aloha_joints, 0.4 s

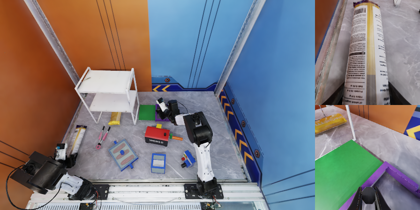R joints 18 129 75 22 -25 -12, 525 -68 48, 62 62 -47, 70 -72 -3, 18. L joints 68 85 21 0 47 57, 202 480 17, 79 0 -62, 0 -100 0, 60. Camera -125 -63 879, 64 0 -76, -1 -100 -1
[1.189, 1.489, 0.362, -0.006, 0.817, 1.000, 0.62, 0.309, 2.247, 1.311, 0.389, -0.429, -0.205, 0.18]

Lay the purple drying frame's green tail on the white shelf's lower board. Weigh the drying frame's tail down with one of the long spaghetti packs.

[1.190, 1.370, 0.412, -0.175, 0.819, 0.999, 0.18, 0.308, 2.186, 1.326, 0.313, -0.430, -0.205, 0.00]
